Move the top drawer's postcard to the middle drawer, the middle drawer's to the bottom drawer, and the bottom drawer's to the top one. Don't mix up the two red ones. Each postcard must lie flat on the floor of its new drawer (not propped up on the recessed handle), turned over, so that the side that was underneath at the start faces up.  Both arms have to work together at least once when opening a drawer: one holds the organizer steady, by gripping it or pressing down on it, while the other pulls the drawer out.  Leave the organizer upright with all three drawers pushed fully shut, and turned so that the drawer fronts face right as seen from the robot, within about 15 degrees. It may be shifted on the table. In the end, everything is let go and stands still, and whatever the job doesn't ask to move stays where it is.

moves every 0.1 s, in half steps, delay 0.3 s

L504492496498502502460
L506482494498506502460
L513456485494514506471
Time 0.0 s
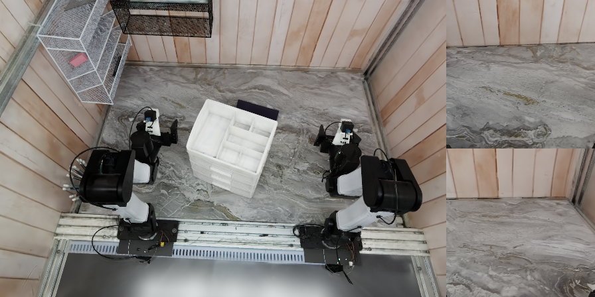C562 R599704385517515597599496484095 L442705394518518597598495482094

L523434479493522510492
L534402468487534519500
L542390459478542525500
L549396447468548528500
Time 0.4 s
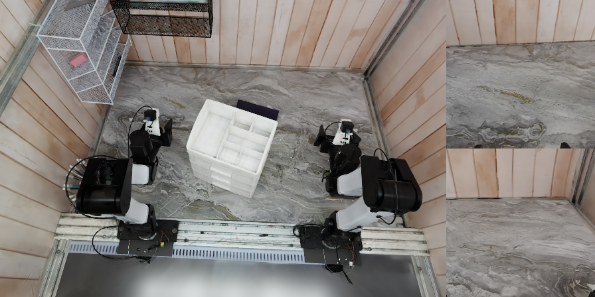C562 R599704385517515597599496484095 L444701392521519596598495479049

L552414437458552531500
L557446424450556533500
L561460414448560535500
L570474399448566537500
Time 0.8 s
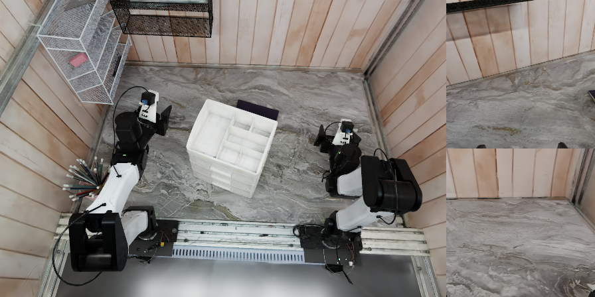C562 R599704385517515597599496484095 L449674389536519591592507462047

L579488389448570539500
L590510374448578541500
L591524360449582545500
L591530354449586547500
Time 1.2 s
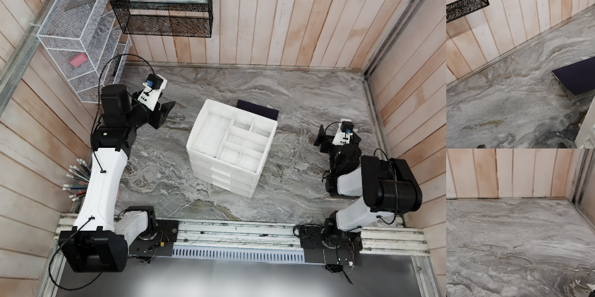C562 R599704385517515597599496484095 L458659381553541575577514438047

L587530350451588547500
L566526368459574543500
L543524385464560540500
L519518413474542532500
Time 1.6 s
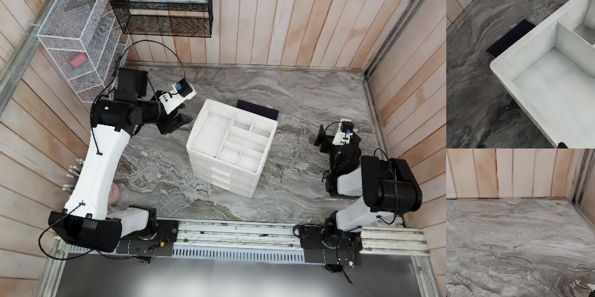C562 R599704385517515597599496484095 L475659364565566538542510410047

L508510435481528523500
L495506458487516515500
L490502473493508508500
L493500482494506504500
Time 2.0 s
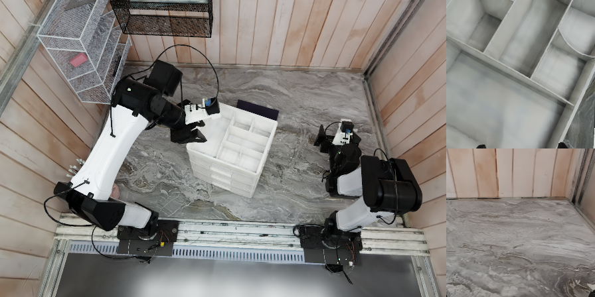C562 R599704385517515597599496484095 L486661350560580506510500401047

L495498486496504504500
L495498488
L497496490
L498496492
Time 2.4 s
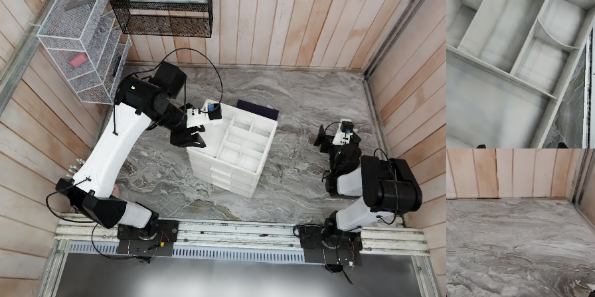C562 R599704385517515597599496484095 L485662347556583501506497400047

L500498494
hold
hold
hold
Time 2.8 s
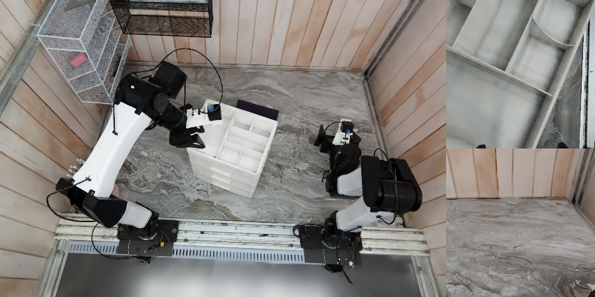C562 R599704385517515597599496484095 L485662345556583500505497400047

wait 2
L500504496502502498494
L499510490502506498494
L501526478500518500500
L502540466500530498500
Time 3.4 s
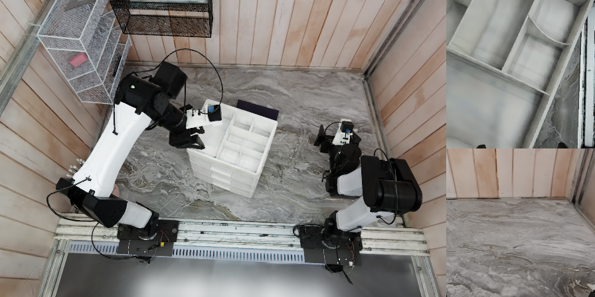C562 R599704385517515597599496484095 L485662345555583499505496400046

L508550463502552496500
L514552467502568494500
L517540477501564492500
L515536481500554494500
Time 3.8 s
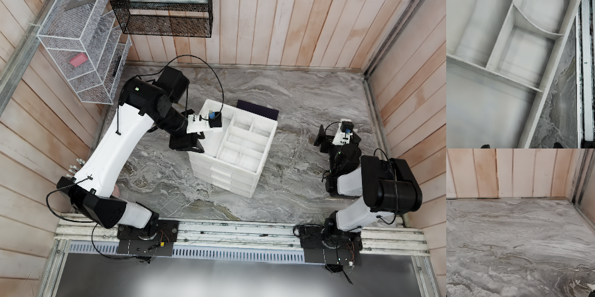C562 R599704385517515597599496484095 L484667342553585493496495400042

L509522481498534494500
L503510480496520494500
L501506480494510494500
L501506482492506497500
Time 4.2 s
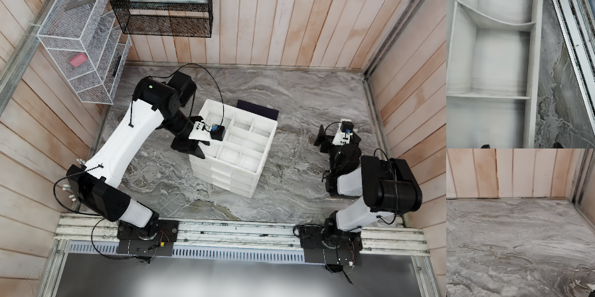C562 R599704385517515597599496484095 L486673341550585482468498405042

L501506484490504497500
L501504484490502497500
L501504486492500499500
L500502492494500498500
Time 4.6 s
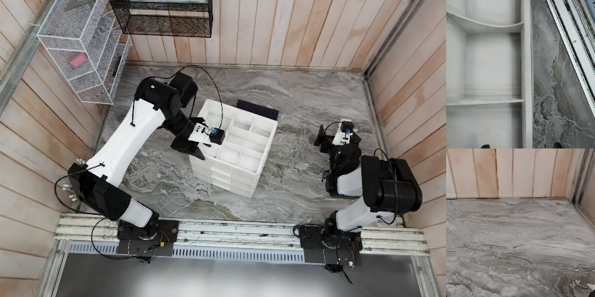C562 R599704385517515597599496484095 L487673340550584480462500407042

L500500496
hold
hold
L502506500
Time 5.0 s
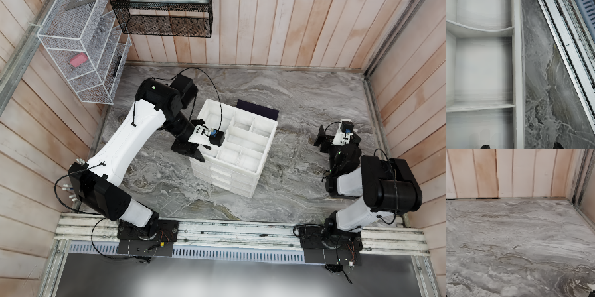C562 R599704385517515597599496484095 L487674339551583476461497408042

L502512500
L502512500
L506512504
L508510503
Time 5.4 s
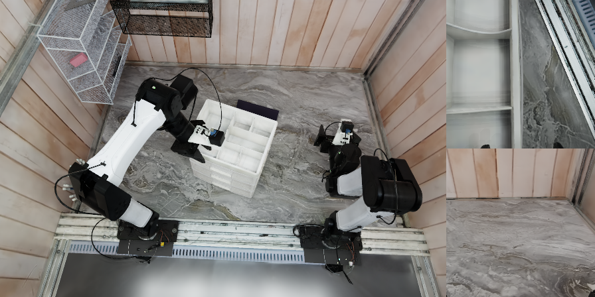C562 R599704385517515597599496484095 L487674338551583475461496408042

L508508503
L508506503506498498500
L508506505506498498500
L506504504506498498500
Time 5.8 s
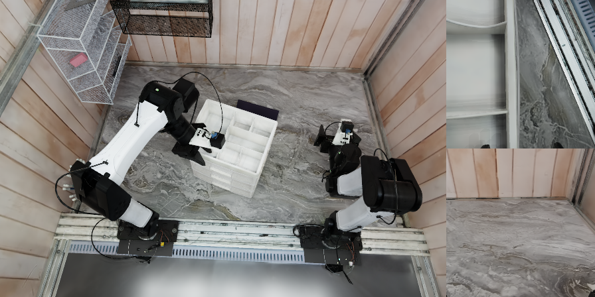C562 R599704385517515597599496484095 L487677337550583473461494408042

L506506504506498498500
L500500500500500500500
hold
hold
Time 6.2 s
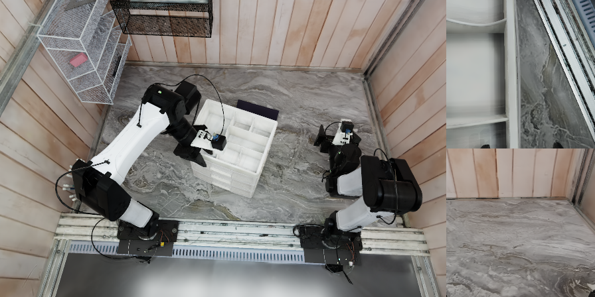C562 R599704385517515597599496484095 L488679337550582473461494408042

hold
L500500506504498500490
L502498508508496500490
L503500510508496500483
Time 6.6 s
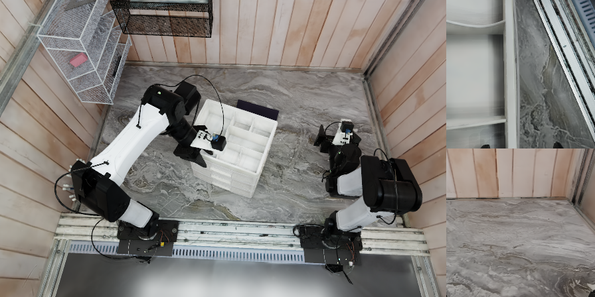C562 R599704385517515597599496484095 L488679337550582473461494408042

L503500512508496500488
L503500512506498500483
L501500510506498502489
L501500510506498502484
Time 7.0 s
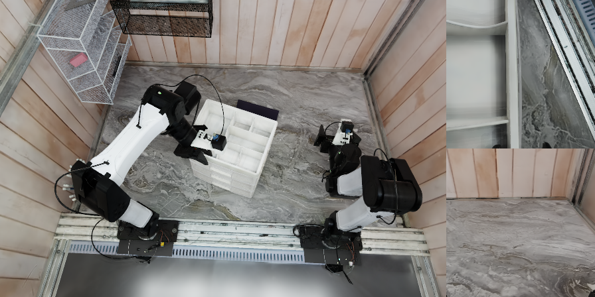C562 R599704385517515597599496484095 L488679337551582474461495408024

L503500512506498502490
L500500508
L500500508
L500500508
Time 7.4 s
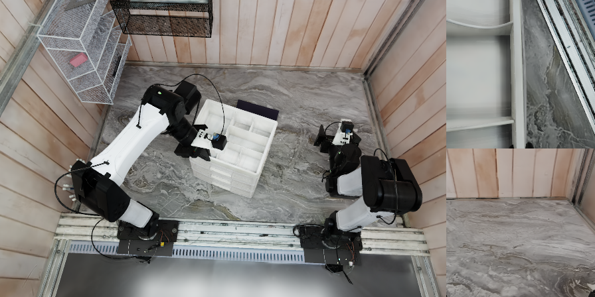C562 R599704385517515597599496484095 L488679338551582475461496408005

L500500508
L500500508
L500500508
L500500506
L500500504
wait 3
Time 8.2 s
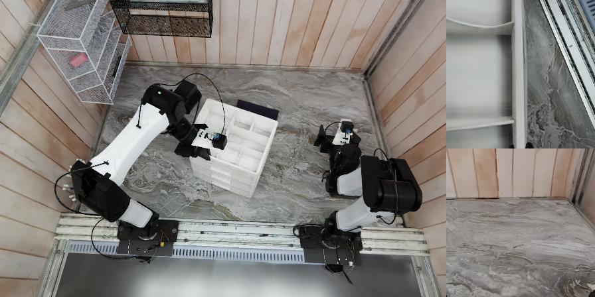C562 R599704385517515597599496484095 L488679339551583476462497408005

hold
L498498500
L498496500
L500494500500496500496
L500490496500492500496
L502486494498484500496
L503484492500476500496
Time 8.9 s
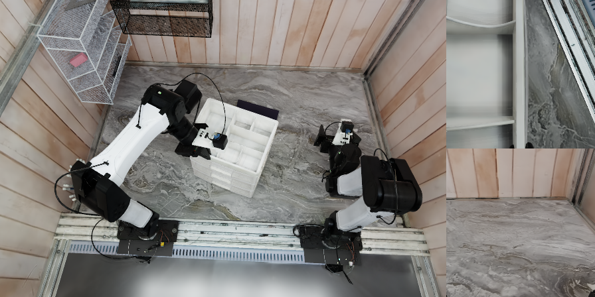C562 R599704385517515597599496484095 L489679339551583477462497408005

L503482490500466500496
L503482490500456498496
L504482496502446498496
L506484500504440498496
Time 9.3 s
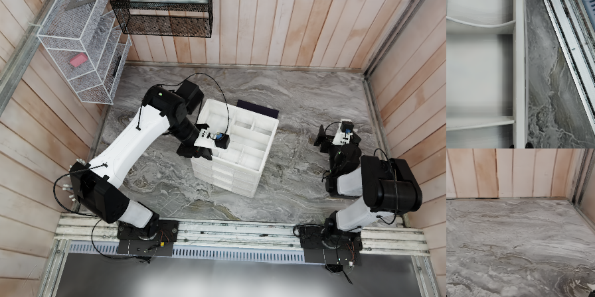C562 R599704385517515597599496484095 L490678338551583478466496406005

L508486507504438498496
L511486515506436498496
R490502497500494500460 L514486527506434496496
R482504493498490500460 L516488533506432496496
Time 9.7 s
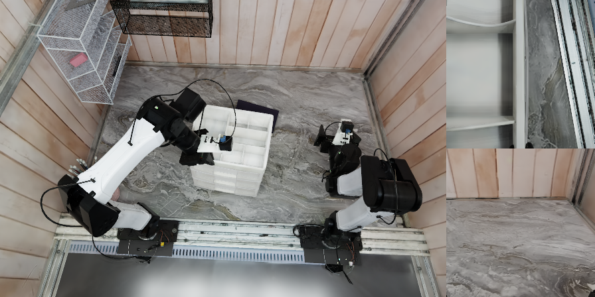C562 R599704385517515597599496484095 L491678334553584487485494401005

R457508485496474498460 L514488537508432496496
R435508478496462498475 L514488539508432496496
R402510470496442498484 L513488543508432496496
R377516464494428496500 L513486547508430496496
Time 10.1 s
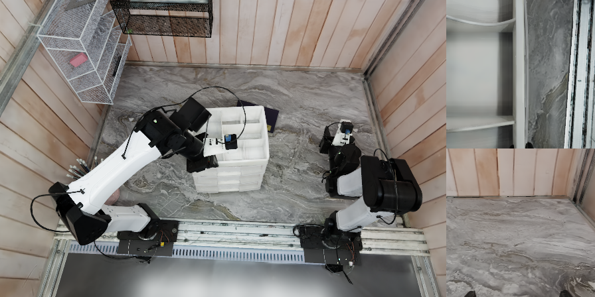C562 R598705384515516598599496485052 L494677333553585500510494401005

R357520457492418497500 L511486551510430495496
R349522453490412497500 L514488557510430495496
R351522449490412497500 L514486563510430495496
R354524447490414497500 L514484565510428493496
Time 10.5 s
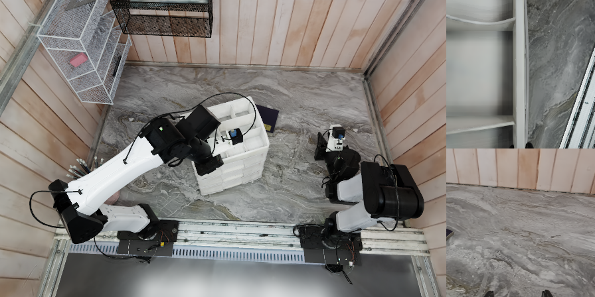C562 R586707380491519598599496510032 L497678335549586514536494407005

R354526445490412497500 L510482567510428493496
R354522445490412497500 L508480568510430493496
R356522445490412497500 L508476570509430491496
R360526441488412497500 L508476568509430491496
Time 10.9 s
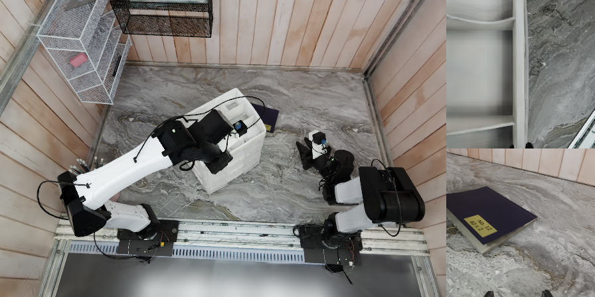C562 R564710372453524585587496549032 L501679341541587528560497420005

R380528443488422497500 L504476566510436493496
R396528446488432497500 L502476562510440493496
R427522456490450499500 L500476556512450493496
R448518463492462499500 L495476550512456495496
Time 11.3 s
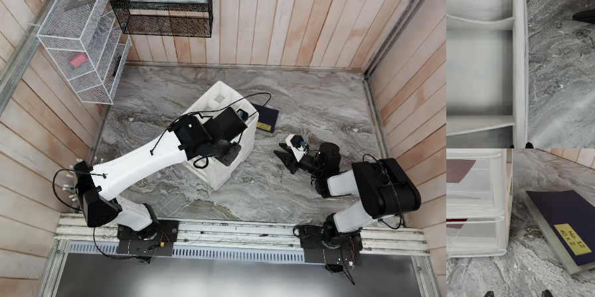C562 R542712366423528557559497581032 L503679349530587539581498441005

R470512476494476500500 L493476543512464495496
R483508483496484500500 L492476537512470495496
R489506489496488500500 L492476531512480495496
R491504491496490500500 L492476527512484495496
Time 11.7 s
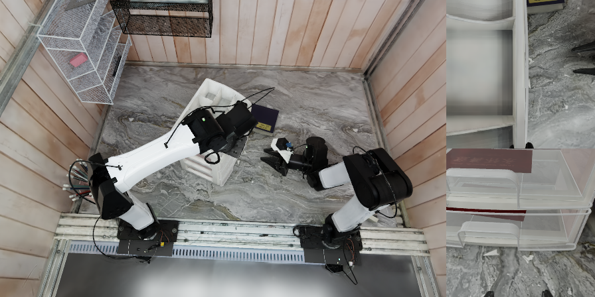C562 R531715360412531536538499592032 L505680354521587544591499459005

R492502493496492500500 L491476523512488497496
R492502493496494500500 L493476522512490497496
R494502494498494500500 L493476520512492497496
R496502496 L491476521512492497496
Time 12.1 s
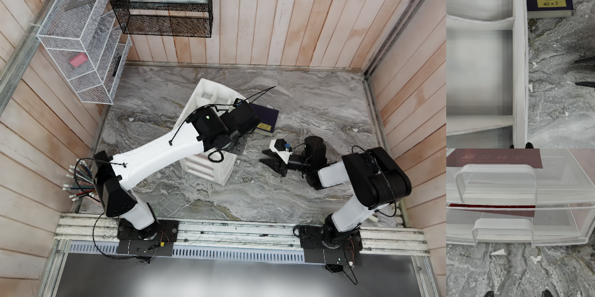C562 R530716359411531533535500594032 L505680355519587546594499465005

L493476520512494497496
L495476518512494497496
L495476518512496497496
L497478518512498497496
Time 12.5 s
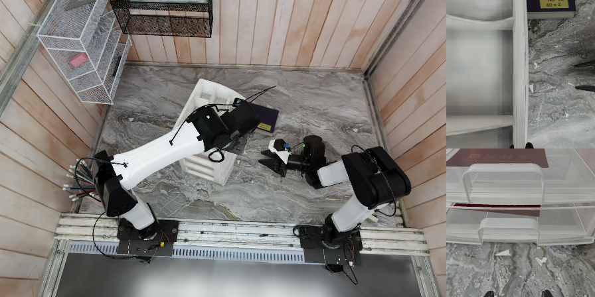C562 R529716358410531530532501595032 L504680356518587546594498467005

L499480516512500497496
L501480514512502497496
L503480512510502497496
L503482510510504497496
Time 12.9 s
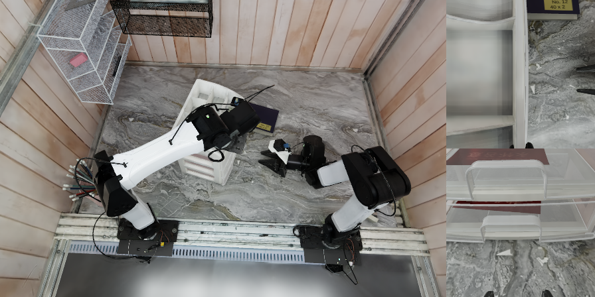C562 R529716358410532530532501595032 L503679356517587547595498470005

L502484506508504498496
L502488504506502498496
L500490500
L498492498
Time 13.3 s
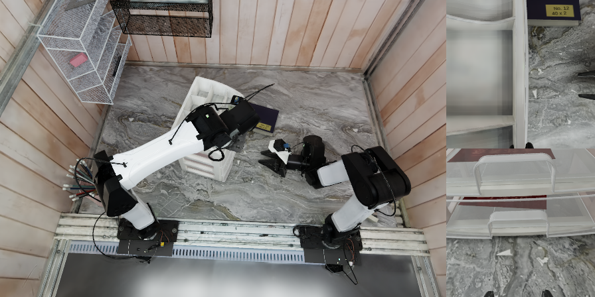C562 R529716358410532530532501595032 L504678358517585549595499470005

L498494498
hold
hold
hold
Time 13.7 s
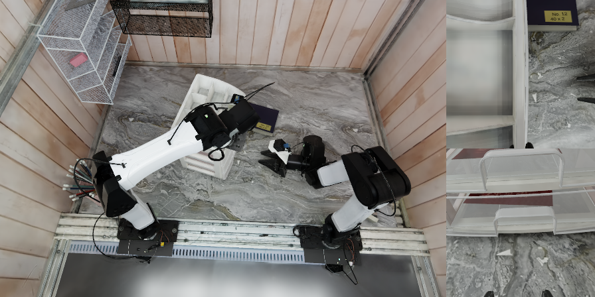C562 R529716358410532530532501595032 L504677358518584551595499469005

L502506498
L502508498
L502512498
L500518498
L500524498
L500530498
L498530498
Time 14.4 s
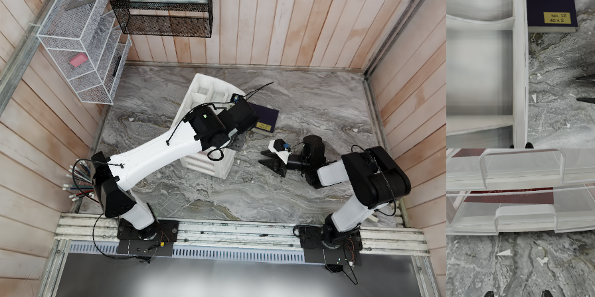C562 R529716358410532530532501595032 L504676358518584551595498469005

L500526498
L500520498
L500518498
L500518498
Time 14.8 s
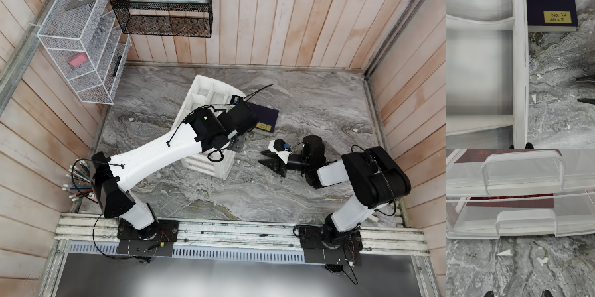C562 R529716358410532530532501595032 L504678358518584552595498469005

L500520496
L500518496
L500518496
L502518496
L502518496494502502496
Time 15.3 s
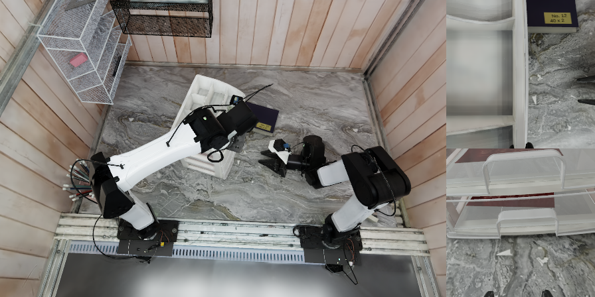C562 R529716358410532530532501595032 L504678359519583552595498469005

L502518494494502502496
L500516494494500502496
L500516492492500502496
L500516492492500502496
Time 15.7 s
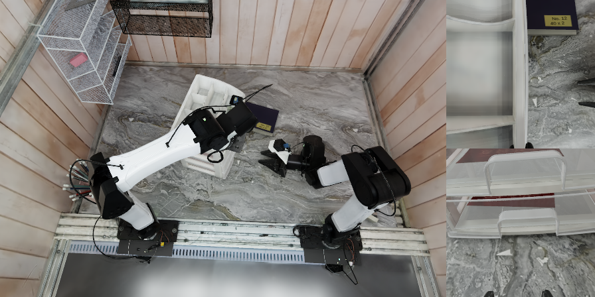C562 R529716358410532530532501595032 L504678359519582553595498469005

L500514492492500502496
L500514492492500502496
L500514492492500502496
L500514492492500502496
L500514492492500502496
L500514492494500502496
L500514492494500502496
L500514492494500502496
L500512492494500502496
L500512492494500502496
L500508492492500502496
L501504492492500504496
L505498492490500505496
L507490490488502505496
L509488483490502503496
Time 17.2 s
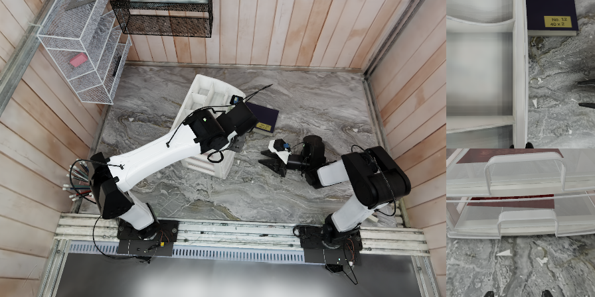C562 R529716358410531530532501595032 L504678359519582554595499469005

L513486477492504502496
L509488477496504502496
L511492477496506500496
L507498480498510500496
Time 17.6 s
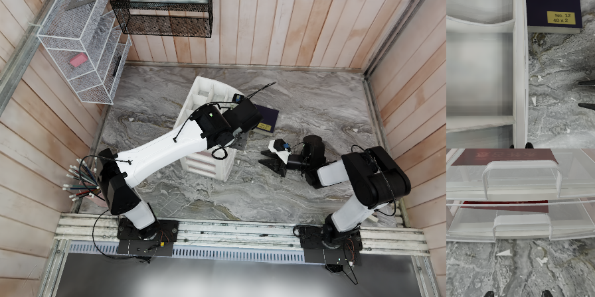C562 R529716358410531530532501595032 L505679360515585551596499473005

L507502480496510500496
L505504480496510502496
L503506480496512502496
L503506480496512502496
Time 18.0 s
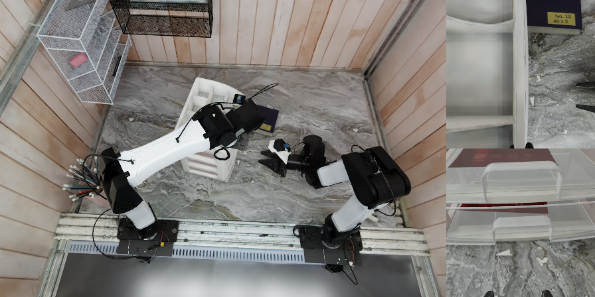C562 R529716358410531530532501595032 L506679360514585551597499475005

L503506480496512502496
L503506480496510502496
L503506480496510502496
L503506480496512502496
L503506480496512502496
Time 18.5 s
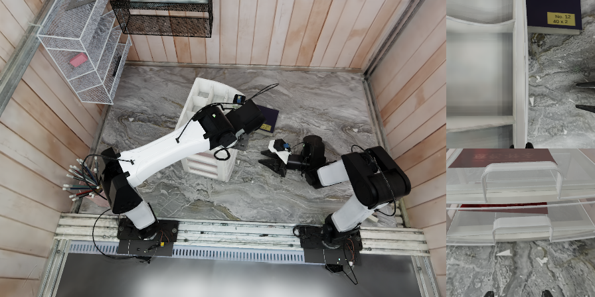C562 R529716358410531530532501595032 L506679360515585551597498475005

L503506482494510502496
L501506482494508502496
L501506482494508502496
R486506503 L501506484494508502496
R474512508500498500500 L501504486496506502496
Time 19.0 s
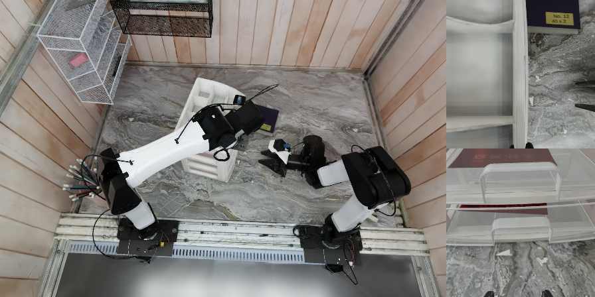C562 R529716358410531530532501595032 L506679359515584551597498474005

R445524517500496502500 L499504488496504502496
R424528527500494502500 L499504488496504502496
R416528533 L499504488
R418520535502498504500 L497504490
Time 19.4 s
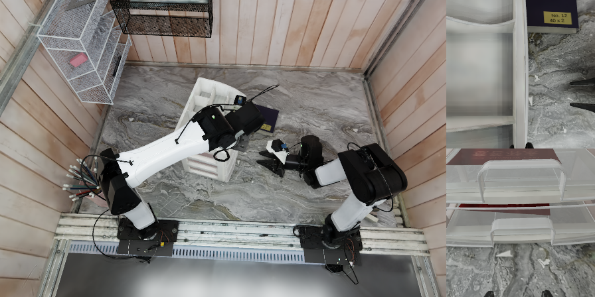C562 R526718359410532529531501595032 L507679359516584551596499472005

R436508530 L497504490
R449504523 L498504492
R461500516 L498504492
R465502514 L498504492
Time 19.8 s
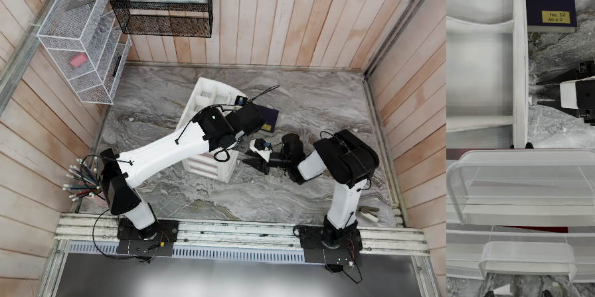C562 R513724363409532524526501597032 L507679359516584551596499471005

R473502510 L498504492
R476498507 L498504492
R486496505500502502511 L498504492
R488492503502500502511 L498504492
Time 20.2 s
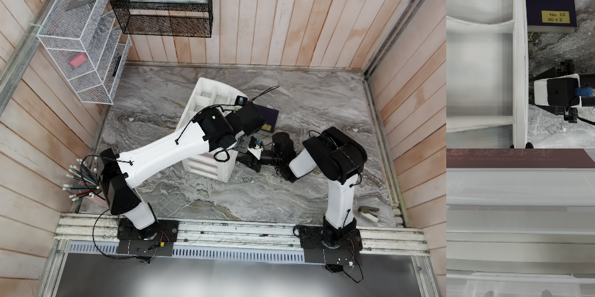C562 R506725366409532525527501596032 L507679359516584551596499471005

R490490503502500502518 L498504494
R492490502502500502512 L498504494
R490490503502500502516 L498504494
R490490503502500502510 L498504494
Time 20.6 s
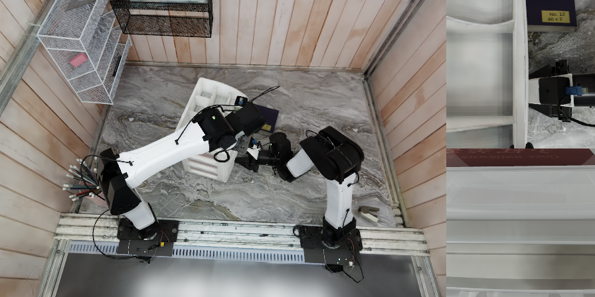C562 R505726366409533526528502596047 L507679358516584551596499471005

R490490503502500502513 L498504494
R490490503502500502511 L498504496
R500490500502500502511 L500502496
R510490497502500502510 L500502496
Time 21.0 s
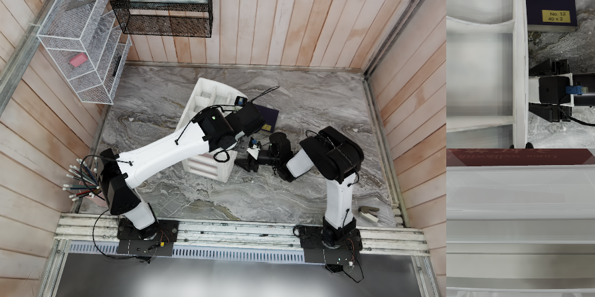C562 R505726366409533526528502596059 L507679358516584551596499472005

R532490492502500502510 L500502496
R555492485502500502510 L500502496
R573490475502498502510 L500502496
R582490473502498502508 L500502496
R586490473502496502508 L500502496
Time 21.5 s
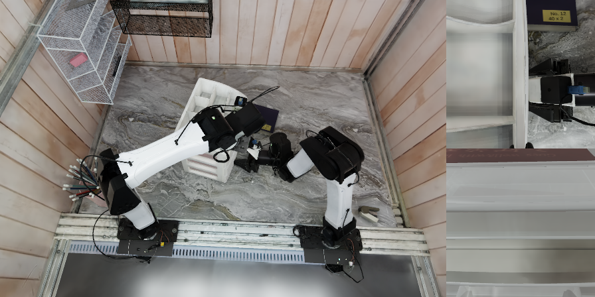C562 R506726366409533526528502596061 L507679358516584551596499472005

R586490473504498502508 L500502496
R584490473504498502508 L500502496
R585490475504498502508
R575490477504498502508
